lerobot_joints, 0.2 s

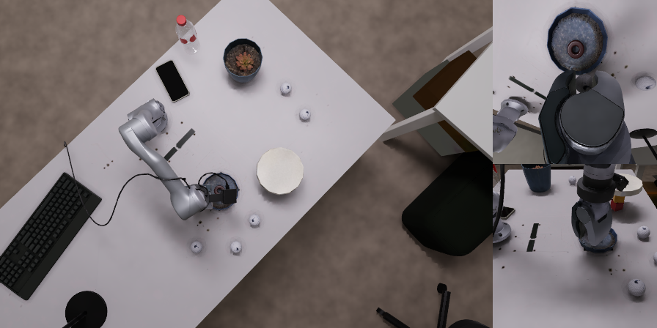R joints -15 111 -81 62 2 29, 325 -80 75, -5 5 -100, 71 -70 -7, 41. Camera 424 42 1324, -5 5 -100, 74 68 0
{"j1.pos": -14.9, "j2.pos": 111.5, "j3.pos": -80.7, "j4.pos": 62.2, "j5.pos": 2.4, "j6.pos": 29.3, "grip.pos": 40}

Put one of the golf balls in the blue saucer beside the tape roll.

{"j1.pos": -5.6, "j2.pos": 111.3, "j3.pos": -80.9, "j4.pos": 63.8, "j5.pos": 3.1, "j6.pos": 29.0, "grip.pos": 0}
